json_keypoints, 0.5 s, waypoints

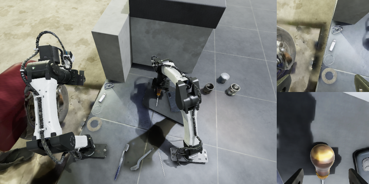R 395 -126 57, -5 -2 -100, -16 -99 3, 66. L 272 327 327, 50 1 -86, 0 -100 0, 94. Camera -144 -11 906, 52 3 -85, 5 -100 -1
{"right": {"points": [401.3, -123.2, 176.9, 402.1, -83.5, 55.7, 388.1, -168.6, 58.4]}, "left": {"points": [211.9, 326.4, 430.9, 272.7, 270.2, 327.0, 272.1, 384.2, 327.5]}}

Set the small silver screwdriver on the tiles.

{"right": {"points": [403.1, -120.9, 150.6, 406.8, -99.3, 30.5, 398.7, -143.6, 30.7]}, "left": {"points": [211.8, 326.4, 430.9, 272.6, 270.2, 327.0, 272.1, 384.2, 327.6]}}
